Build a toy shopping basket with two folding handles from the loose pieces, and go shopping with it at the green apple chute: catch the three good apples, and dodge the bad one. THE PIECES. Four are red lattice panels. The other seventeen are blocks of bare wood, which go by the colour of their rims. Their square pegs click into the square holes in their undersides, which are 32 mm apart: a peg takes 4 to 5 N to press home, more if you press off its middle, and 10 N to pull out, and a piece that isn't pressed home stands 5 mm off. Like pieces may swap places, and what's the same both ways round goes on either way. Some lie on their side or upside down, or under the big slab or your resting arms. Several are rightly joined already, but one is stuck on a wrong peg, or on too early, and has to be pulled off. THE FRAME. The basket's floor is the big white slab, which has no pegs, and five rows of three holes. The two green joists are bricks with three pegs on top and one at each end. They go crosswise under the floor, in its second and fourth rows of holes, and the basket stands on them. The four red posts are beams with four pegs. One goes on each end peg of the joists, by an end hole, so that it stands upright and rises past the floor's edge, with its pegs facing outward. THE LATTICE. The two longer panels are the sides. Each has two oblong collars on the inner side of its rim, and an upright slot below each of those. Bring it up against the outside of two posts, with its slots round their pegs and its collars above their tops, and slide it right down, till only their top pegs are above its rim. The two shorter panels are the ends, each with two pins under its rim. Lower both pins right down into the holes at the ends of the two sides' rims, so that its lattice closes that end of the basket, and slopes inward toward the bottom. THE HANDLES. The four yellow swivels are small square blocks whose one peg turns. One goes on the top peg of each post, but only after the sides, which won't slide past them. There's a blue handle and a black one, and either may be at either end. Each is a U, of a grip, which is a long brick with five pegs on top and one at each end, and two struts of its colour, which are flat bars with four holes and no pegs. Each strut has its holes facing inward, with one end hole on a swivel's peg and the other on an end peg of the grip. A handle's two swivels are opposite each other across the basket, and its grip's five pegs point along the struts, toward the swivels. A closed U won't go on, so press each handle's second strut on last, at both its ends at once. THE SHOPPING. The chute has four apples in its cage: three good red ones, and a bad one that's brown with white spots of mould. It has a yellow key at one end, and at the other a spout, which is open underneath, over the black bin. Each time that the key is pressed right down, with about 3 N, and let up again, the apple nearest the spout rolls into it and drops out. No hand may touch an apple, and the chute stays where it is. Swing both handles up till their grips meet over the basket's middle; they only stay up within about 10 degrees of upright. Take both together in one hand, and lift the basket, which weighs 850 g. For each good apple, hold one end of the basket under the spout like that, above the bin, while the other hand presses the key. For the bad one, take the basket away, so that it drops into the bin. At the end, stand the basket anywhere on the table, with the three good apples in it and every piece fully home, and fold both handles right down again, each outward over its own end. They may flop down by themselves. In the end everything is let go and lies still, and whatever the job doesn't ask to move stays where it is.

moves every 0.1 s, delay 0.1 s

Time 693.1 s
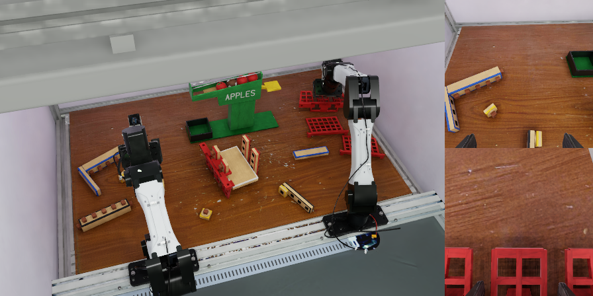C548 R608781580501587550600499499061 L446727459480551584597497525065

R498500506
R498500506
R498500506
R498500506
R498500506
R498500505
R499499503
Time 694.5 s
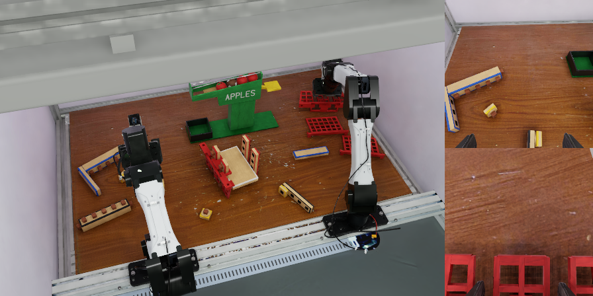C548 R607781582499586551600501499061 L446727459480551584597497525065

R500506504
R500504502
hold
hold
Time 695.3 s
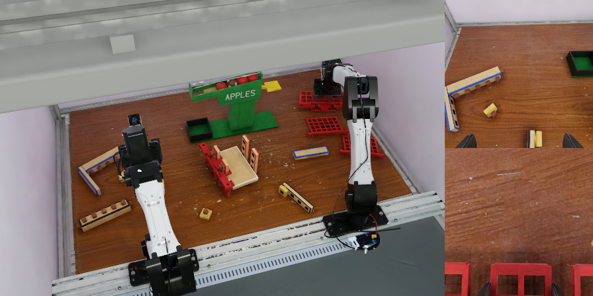C548 R607783583499586551600501499046 L446727459480551584597497525065

R500500499500500500460
R500500499500500500460
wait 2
R500496499
R500491499
R500484499
R500477499
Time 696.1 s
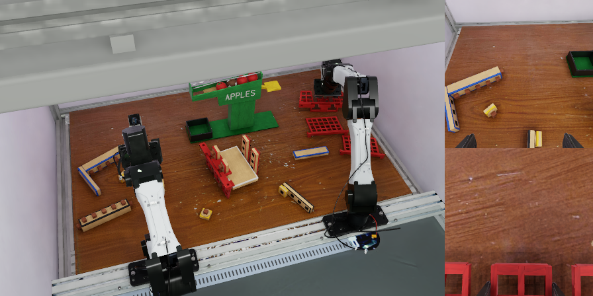C548 R607783583499586551600501499047 L446727459480551584597497525065

R500472500
R500470499
R500476497
R500482496
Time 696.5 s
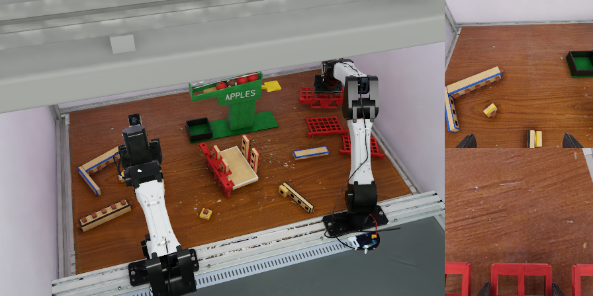C548 R607779584499586551600501499047 L446727459480551584597497525065

R500485496
R500484498
R500484499
R500483499
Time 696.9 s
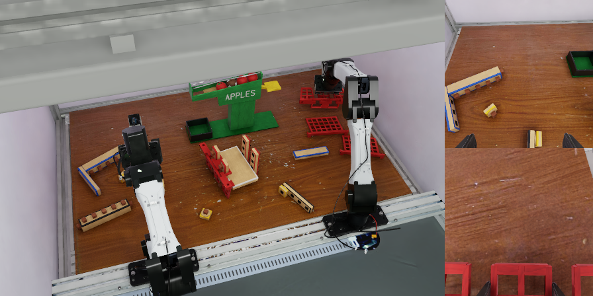C548 R607779583499587550600501499047 L446727459480551584597497525065

R500484499
R500484499
R500484499
R500484499
R500484500
R500484501
R500484502503500500490
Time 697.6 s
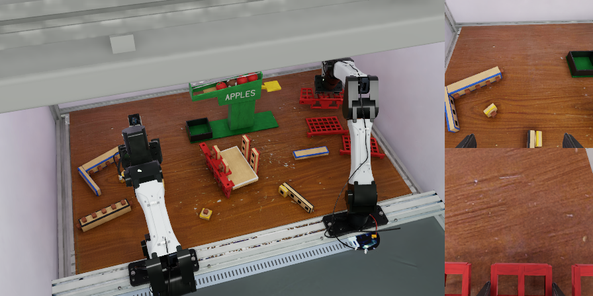C548 R607778583499587549600501499047 L446727459480551584597497525065

R500487501
R500489501
R500490501
R500491501
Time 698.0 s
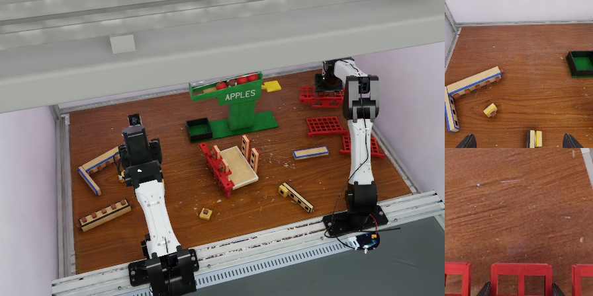C548 R607777583499587550600501499047 L446727459480551584597497525065

R500491501
R500491501
R500491501
R500491501
R500492501
R500494500
R500497500
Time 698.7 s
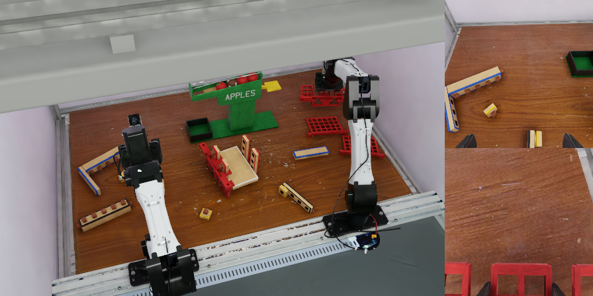C548 R607775583499586551600501499047 L446727459480551584597497525065

hold
R500503500
R500503500
R501503500
R497495498501498501490 L505497500498502502496
R492486496502496502490 L509494499497504504500
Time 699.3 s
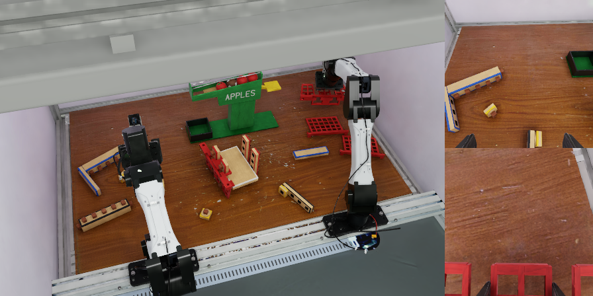C548 R607774583499586552600501500047 L446727459480551584597497525065

R486474494503494504490 L514491500494507507500
R480468490504492505490 L517487501492510509500
R481476489502493505490 L514489501493509509500
R477480487500493506490 L512493500492508510500
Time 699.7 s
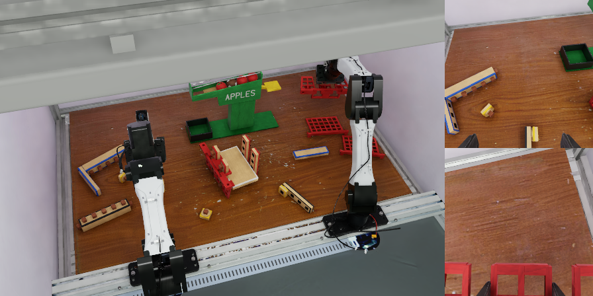C548 R605763583494582557600504504047 L450724460484554583599503517062

R474484486499493507490 L512496499491509511500
R470483485498493508490 L514494501491510512500
R466478483499494509490 L514492502492510512500
R464473483499495510490 L514494502492511513500
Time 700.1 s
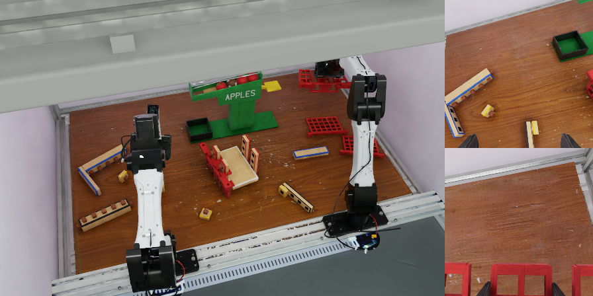C548 R600754580486580559599510510047 L455723461488559580599513506062

R465470483500496511490 L513494502492510513500
R465470483499498513490 L513494502492510513500
R465470482498499513490 L513494502492511513500
R465471482498499514490 L512494502493511514500
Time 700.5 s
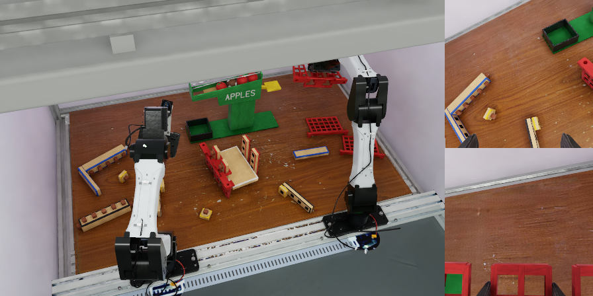C548 R591743575477577560597518514047 L461722463491563577597524492062

R464472480497500514490 L513495502493511514500
R464473478495500515490 L514495502493511514500
R465473478494501515490 L514495502494511514500
R464474476493501516490 L513495502494511514500
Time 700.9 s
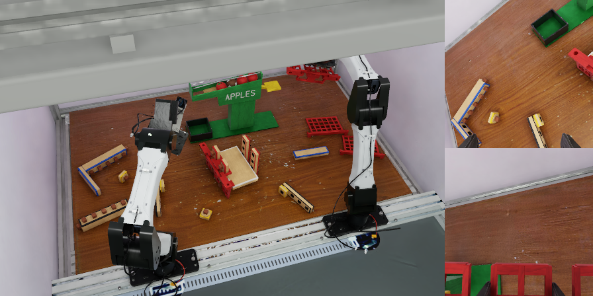C548 R582732570468574559594530515047 L466721465492568573591534478062

R465477473492501516490 L513494502495511514500
R465479472491502516490 L514494503495511514500
R465480471490502516490 L515496503495511514500
R464480470489503516490 L515496502495512514500
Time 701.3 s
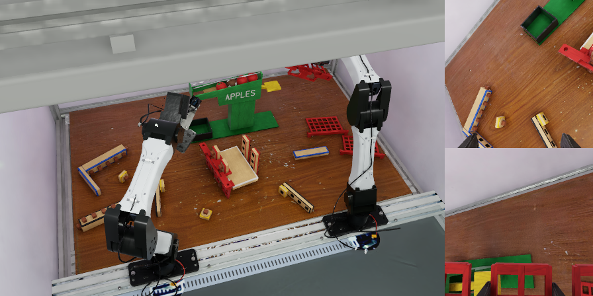C548 R574723562458571556590543512047 L472720467493571570583544464062

R465482469488503516490 L514496502495511514500
R466484467486503516490 L515496502495512515500
R467486466485503516490 L517496502495512515500
R470489468485503515490 L516497501496512514500
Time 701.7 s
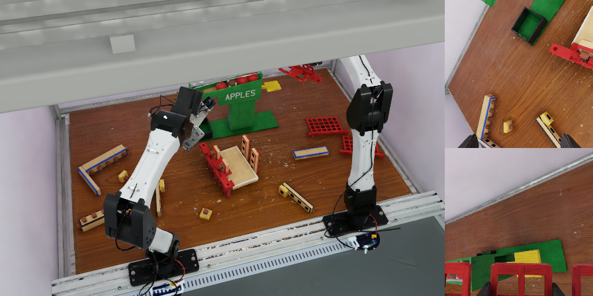C548 R564716553450569552583556506047 L478720469493573568571551452062

R469492466483504514490 L517497501496512515500
R469493464481504514490 L518497501496513516500
R473497469483504512490 L516496501497511514500
R473499467481504512490 L517497500497512515500
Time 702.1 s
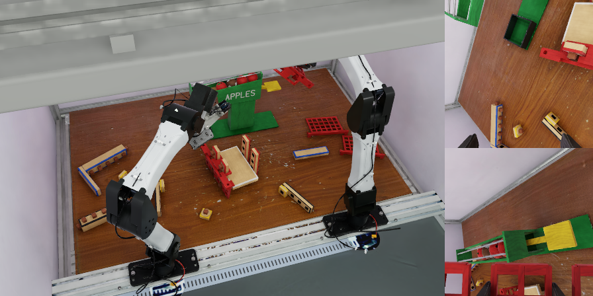C548 R556711542442568545575566496047 L485720470493575566557557441062

R474501465479505512490 L519497500496513517500
R478506470481504509490 L516497499497511514500
R477513467478504508490 L518498500497512515500
R476518465475505508490 L519499498497513517500
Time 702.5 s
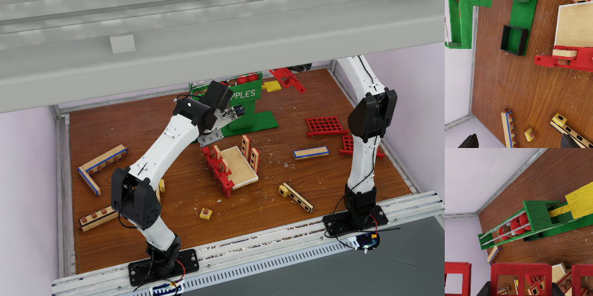C548 R550707532436567538567573485047 L492720470493576565541562432062

R480519472478504506490 L516497498498511514500
R480521469477505505490 L519499498498512515500
R481522467476506505490 L520499497498513517500
R484521473479504504490 L517498497499511514500
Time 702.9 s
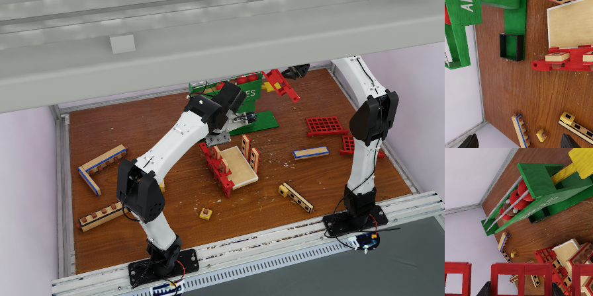C548 R545709523434569529562573469047 L499720470492576564523564427062

R483523471478504503490 L519500497499512515500
R483526469476505503490 L519500496499513517500
R486526473479504501490 L517498496499511515500
R486529471479505500490 L519499495499512515500
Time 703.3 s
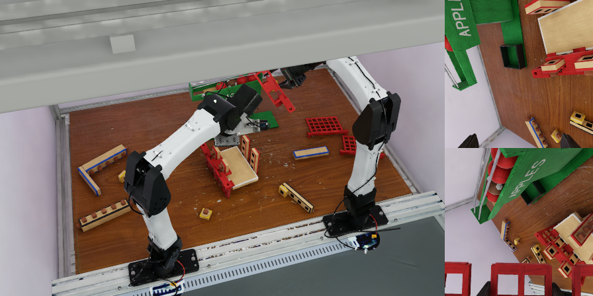C548 R542713514432571519558567454047 L507721470492576565504565424062

R487530471478506500490 L519499494499512517500
R489530473480505499490 L517499494500511515500
R489532473480505499490 L519501493500512515500
R490534473480505498490 L518501493500512516500
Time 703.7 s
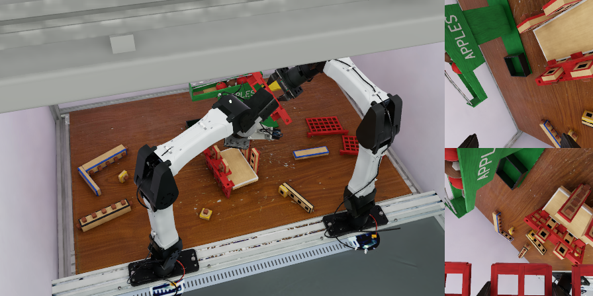C548 R540719504433574510556558440047 L515721468491575566487564425062

R491535473481505498490 L518499493500511515500
R492537472481504497490 L521500492501512516500
R493538472482505496490 L520501490501513517500
R495536474483504496490 L518501490501512516500
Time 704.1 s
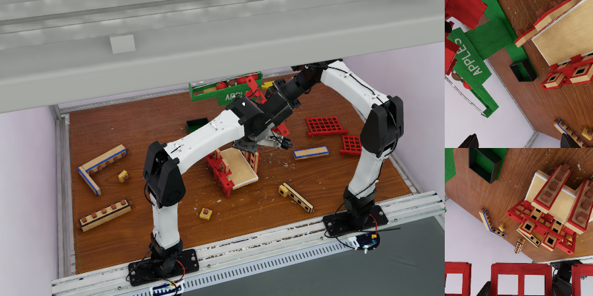C548 R539728496436577500554546430047 L523722466491574567470562428062

R496535475484504496490 L522501489502513518500
R498535477485504496490 L525501487502515520500
R498533478487503496490 L530502483503517522500
R498529480488502496490 L530503482503518522500
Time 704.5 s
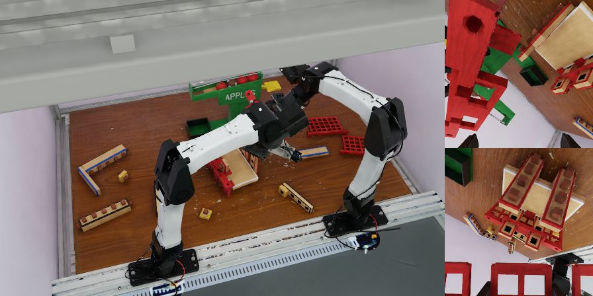C548 R539737488439579493553535423047 L532723462492571570451558435062

R497521487491502497490 L517501487503512518500
R497515491493501498490 L513500488503510516500
R497512494494501499490 L510498489504509515500
R497512494495500499490 L512499488504510515500
